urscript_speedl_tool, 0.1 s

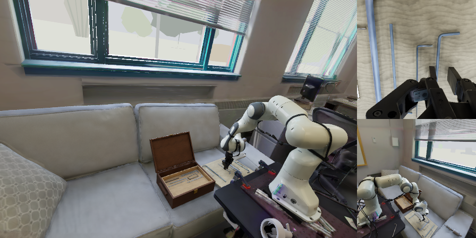R 567 955 1159, 1 99 -11, -82 -5 -57, 20. Camera 991, 7 43 90, 99 -16 0

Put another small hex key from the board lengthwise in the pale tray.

speedl(in_tool([-0.001, -0.001, 0.006, 0.00, 0.00, 0.00]), a=5)
rq_move(196)
